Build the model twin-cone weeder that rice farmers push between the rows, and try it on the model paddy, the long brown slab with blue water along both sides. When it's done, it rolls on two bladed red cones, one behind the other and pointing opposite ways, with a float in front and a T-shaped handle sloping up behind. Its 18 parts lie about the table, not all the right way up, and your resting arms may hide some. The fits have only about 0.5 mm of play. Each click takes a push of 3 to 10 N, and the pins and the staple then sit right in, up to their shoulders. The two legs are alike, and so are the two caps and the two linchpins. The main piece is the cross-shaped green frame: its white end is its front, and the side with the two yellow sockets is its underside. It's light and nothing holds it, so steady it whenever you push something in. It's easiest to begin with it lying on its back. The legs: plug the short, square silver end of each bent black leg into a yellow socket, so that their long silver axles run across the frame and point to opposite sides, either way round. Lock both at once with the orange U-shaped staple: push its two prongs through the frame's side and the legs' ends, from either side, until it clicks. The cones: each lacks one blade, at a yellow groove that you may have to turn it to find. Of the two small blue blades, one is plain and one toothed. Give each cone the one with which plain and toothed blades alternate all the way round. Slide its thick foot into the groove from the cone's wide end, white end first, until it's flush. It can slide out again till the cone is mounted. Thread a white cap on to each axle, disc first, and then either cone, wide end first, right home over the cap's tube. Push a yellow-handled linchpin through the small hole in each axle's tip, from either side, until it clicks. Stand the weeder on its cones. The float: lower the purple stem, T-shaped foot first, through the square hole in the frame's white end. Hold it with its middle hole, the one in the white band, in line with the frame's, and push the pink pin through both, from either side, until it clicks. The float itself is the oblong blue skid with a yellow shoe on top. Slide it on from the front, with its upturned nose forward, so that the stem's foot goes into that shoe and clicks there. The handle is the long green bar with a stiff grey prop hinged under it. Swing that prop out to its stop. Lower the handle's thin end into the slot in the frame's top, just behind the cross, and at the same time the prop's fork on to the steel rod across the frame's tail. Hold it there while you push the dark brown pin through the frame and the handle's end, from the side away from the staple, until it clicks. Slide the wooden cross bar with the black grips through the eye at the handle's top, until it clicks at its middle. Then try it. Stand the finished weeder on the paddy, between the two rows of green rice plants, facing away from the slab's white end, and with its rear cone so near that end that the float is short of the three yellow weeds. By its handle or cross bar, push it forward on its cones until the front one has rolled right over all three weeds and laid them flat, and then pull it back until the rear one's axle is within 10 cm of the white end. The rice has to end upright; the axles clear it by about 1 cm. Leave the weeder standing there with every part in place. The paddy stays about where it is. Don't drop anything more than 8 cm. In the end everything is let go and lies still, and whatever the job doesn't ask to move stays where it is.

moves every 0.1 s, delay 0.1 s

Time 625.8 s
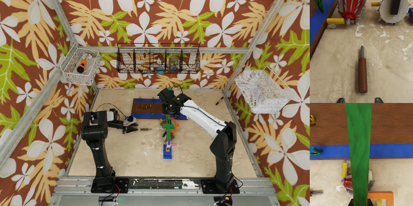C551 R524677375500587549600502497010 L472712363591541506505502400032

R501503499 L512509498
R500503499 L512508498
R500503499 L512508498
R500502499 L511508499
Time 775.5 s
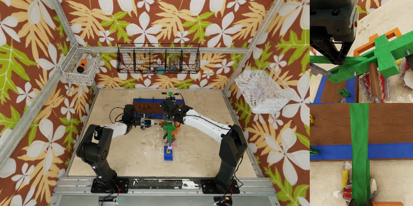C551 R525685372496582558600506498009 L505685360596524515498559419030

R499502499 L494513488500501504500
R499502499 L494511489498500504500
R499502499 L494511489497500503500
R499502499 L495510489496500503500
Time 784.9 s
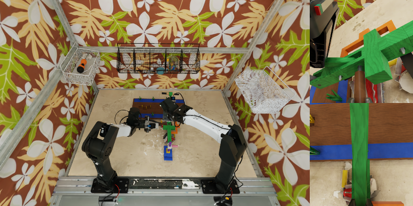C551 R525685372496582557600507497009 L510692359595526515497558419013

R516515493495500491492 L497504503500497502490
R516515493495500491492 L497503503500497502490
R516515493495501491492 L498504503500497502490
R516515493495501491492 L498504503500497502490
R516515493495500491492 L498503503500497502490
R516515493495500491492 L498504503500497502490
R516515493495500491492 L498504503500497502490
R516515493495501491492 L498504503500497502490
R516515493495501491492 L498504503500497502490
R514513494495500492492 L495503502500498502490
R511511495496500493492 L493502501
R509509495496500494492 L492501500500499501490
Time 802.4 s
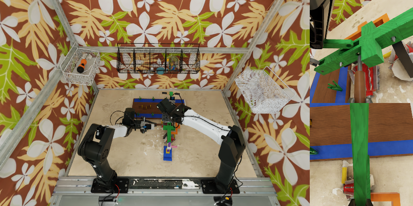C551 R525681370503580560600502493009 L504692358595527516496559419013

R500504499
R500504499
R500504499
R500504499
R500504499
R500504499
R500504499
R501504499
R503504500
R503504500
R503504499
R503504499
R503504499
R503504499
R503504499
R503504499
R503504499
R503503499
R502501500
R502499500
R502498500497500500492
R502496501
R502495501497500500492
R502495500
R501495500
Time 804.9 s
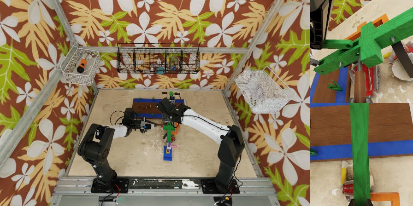C551 R525681370504581559600501493009 L504692358595527516496559419013

R501495500
R501495500
R501495500
R501495500
R501495500
R501495500
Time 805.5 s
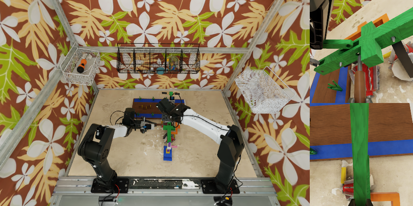C551 R525682370504581558600500493009 L504692358595527516496559419012

R501494500
R501494501
R500494502
R500494503
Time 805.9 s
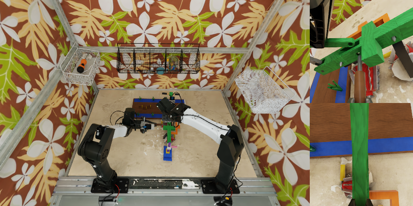C551 R525682369504583556600500493009 L504692358595527516496559419012

R500494503
R500494503
R499494503
R499494503
R499494503
R499494503
R499494503
R500494503
R500495502
R500496502
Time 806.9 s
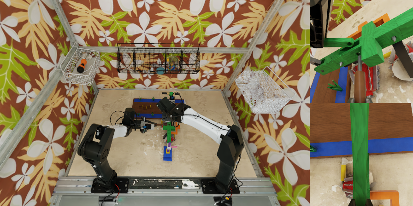C551 R525681369503583556600501493009 L504692358595527516496559419012

R500496502
R500496502
R500496502
R499495503
R498494503
R497495503
R499499502
R500504500
R501506500
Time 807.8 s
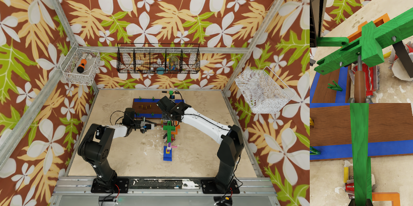C551 R524679370502582558600502493009 L504692358595527516496559419012

R502508500
R502509500
R503511499
R504512498
R504511498
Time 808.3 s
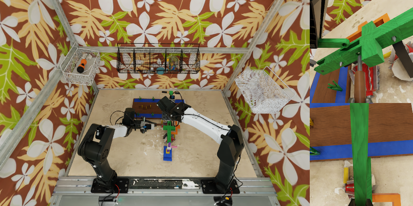C551 R525681370502582557600502493009 L504692358595527516496559419012

R503509499
R504508498
R504508497
R504507495
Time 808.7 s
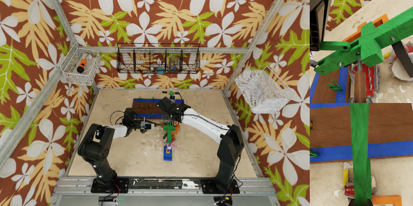C551 R525681371502581559600503492009 L504692358595527516496559419012

R504507495
R504507494
R504507494
R504507494
R503507494
R504507494
R504507494498499498492
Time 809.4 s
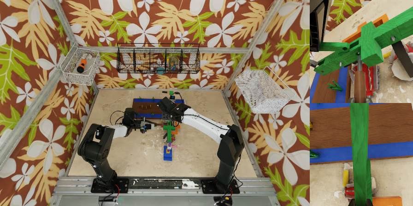C551 R525681371502581559600503492009 L504692358595527516496559419012

R504507494498499498492
R503507494498499498492
R503507494498499498492
R504507494498499498492
R504507494498499498492
R503507494498499498492
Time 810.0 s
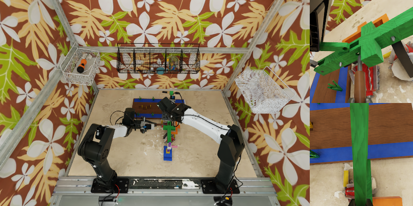C551 R525681371502581559600504492009 L504692358595527516496559419012

R504507494497499497492
R504507494497499497492
R504507494497499497492
R503507494497499497492
R503507494497499497492
R503507494497499497492
R503507494498499498492
R503507494497499498492
R504507495497499498492
R507507495497499498492
R509507495498499497492
R512507496498499497492
R514507497497499497492
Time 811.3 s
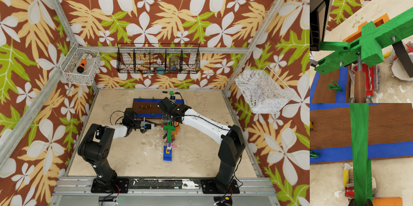C551 R525681371501580560600504492009 L504692358595527516496559419012

R517507497497499497492
R518507497497499497492
R518506497498499497492
R514498499
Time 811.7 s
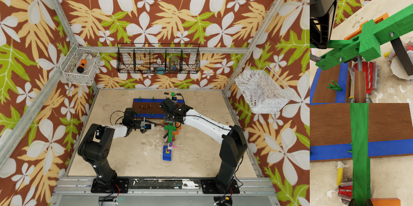C551 R529684371502582557600502492009 L504692358595527516496559419012

R510495499
R507494500
R503493500
R500491500
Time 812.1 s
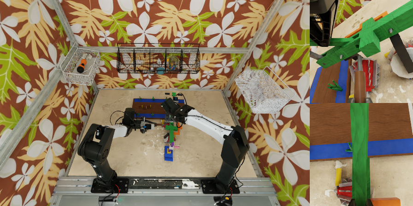C551 R529684371502582557600503493009 L504692358595527516496559419012

R498490500
R495488500
R493488502
R490486503
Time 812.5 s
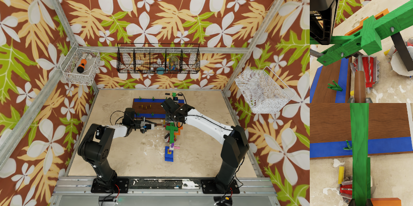C551 R530684370503583555600501493009 L504692358595527516496559419012

R490486503
R489486504503501501492
R490489503
R492491503
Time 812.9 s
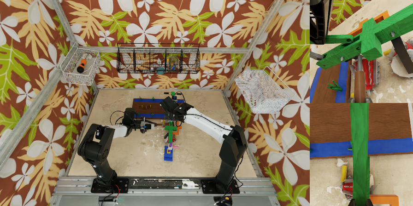C551 R528681370503583555600501493009 L504692358595527516496559419012

R493494503503501500492
R494495503503501501492
R494494503503501501492
R494494503503501501492
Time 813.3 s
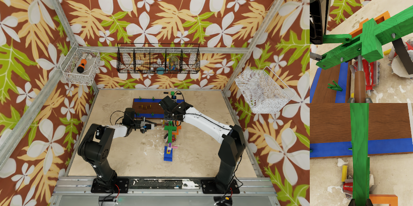C551 R528681370503583555600500493009 L504692358595527516496559419012

R494494503503501501492
R494494504503501501492
R494494504503501501492
R494495504503501501492
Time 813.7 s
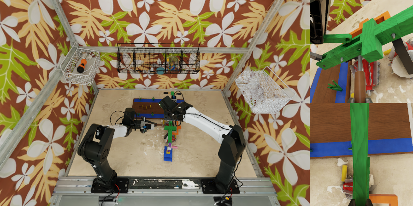C551 R527681370503583555600500493009 L504692358595527516496559419012

R495496503503501501492
R495496503503501501492
R495496503503501501492
R496496503503501501492
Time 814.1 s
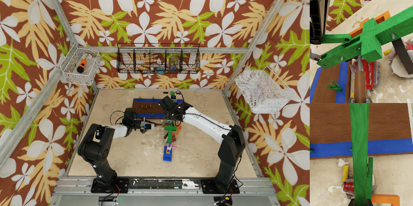C551 R527681370503583555600500494009 L504692358595527516496559419012

R496496504503501501492
R496496504503501501492
R496496504503501501492
R496496504503501501492
R496496504503501501492
R496497504
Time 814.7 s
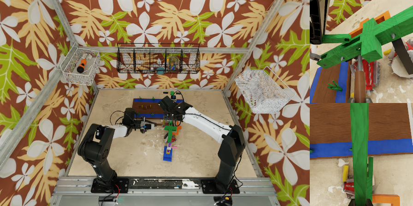C551 R527681370504583556600500493009 L504692358595527516496559419012

R497497504
R498497503
R498498502
R498498502
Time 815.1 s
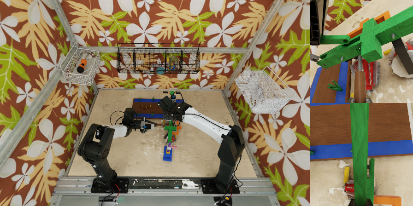C551 R527680370504582557600500493009 L504692358595527516496559419012

R498498502
R498498502
R498498502
R500498502501502501492
R502499501501503501492
R503499500501504500492
R505500499501505499492
R504500499501504499492
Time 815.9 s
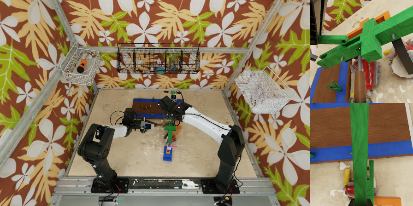C551 R527680371505581558599501490009 L504692358595527516496559419012

R503501499
R503501499
R503502499
R503501498
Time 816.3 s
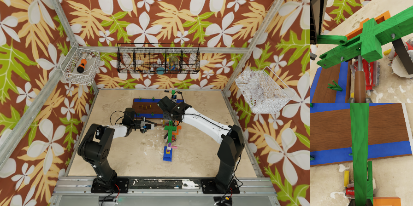C551 R527680371506581559599501488009 L504692358595527516496559419012

R503501498
R503501498
R503501498
R502501498
R502502498
R502501498
R502501498
R502501498
R502501498
R502501498
R502501498
R502501499
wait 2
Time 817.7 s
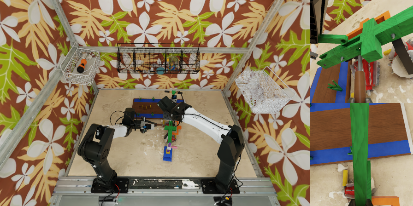C551 R528680371507581558599501487009 L504692358595527516496559419012

hold
R501501499
R502502498
R503503497
R503504496
R503504496
R502502497
R501499498
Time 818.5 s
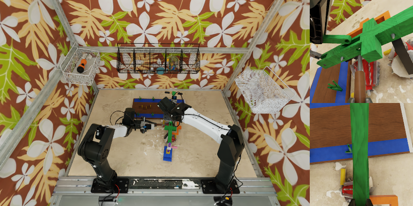C551 R528681370508581557599499487009 L504692358595527516496559419012

R501499499
R501499499
R501499499
R501499499
R501499499
R501497499
R501495499
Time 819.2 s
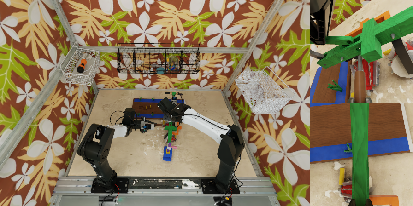C551 R528682370508582557599499487009 L504692358595527516496559419012

R501494499
R500494499
R501494499
R501494499
R501494499
R500494499
R501494499
R500495499
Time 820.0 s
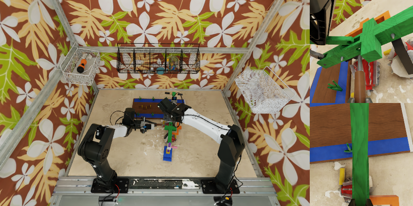C551 R528682370508581558599499487009 L504692358595527516496559419012

R500496499
R500497500
R500497500
R500497499
R500497499
R500497500
R500497500
R500499500
R500500500
R500502500
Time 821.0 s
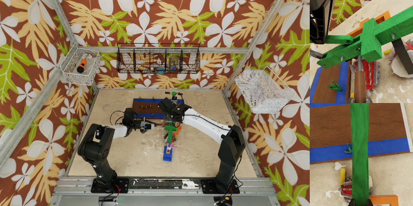C551 R528682370508581558599500487009 L504692358595527516496559419012

R500503500
R500503500
R500503500
hold
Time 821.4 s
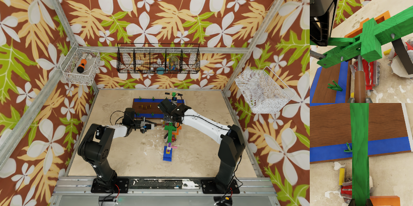C551 R528684370508581558599500487009 L504692358595527516496559419012

hold
R500498500
R501498500
R500497500
R500498500
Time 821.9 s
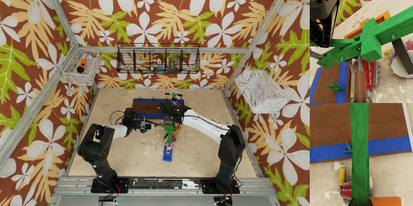C551 R528684370507581558599500487009 L504692358595527516496559419012

R500498500
R500498500
R500498500
R500498500
R500498500
R500498500
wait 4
R500501500
R500502501499500501492
R500503501498500501492
R500504501
R500505501497500501492
R500507501496499501492
R499507501496499501492
R498506500496499501492
R499506501496499501492
R499506501496499501492
